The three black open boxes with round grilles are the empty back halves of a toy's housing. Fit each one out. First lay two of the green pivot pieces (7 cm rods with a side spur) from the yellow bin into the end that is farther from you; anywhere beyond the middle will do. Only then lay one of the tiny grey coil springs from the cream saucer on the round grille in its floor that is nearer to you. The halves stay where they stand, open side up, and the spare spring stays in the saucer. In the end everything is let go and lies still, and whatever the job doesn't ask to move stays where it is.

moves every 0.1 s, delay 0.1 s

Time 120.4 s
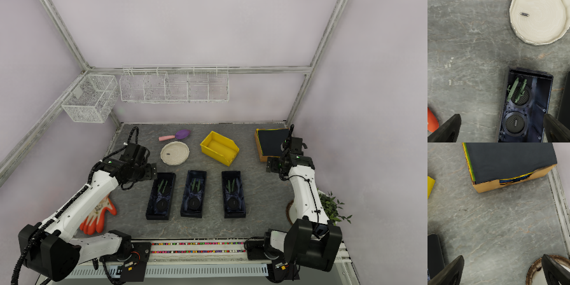C551 R574682355511587548597500477091 L421678346493590543599500516090

hold
hold
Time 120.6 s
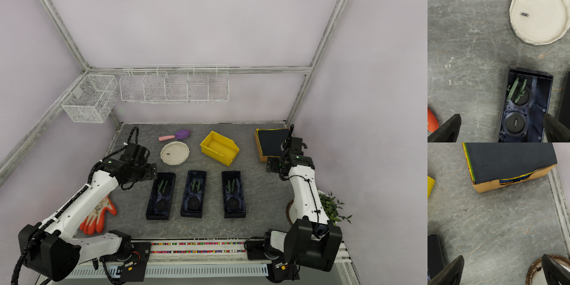C551 R574682355511587548597500477091 L421678346493590543599500516090

done
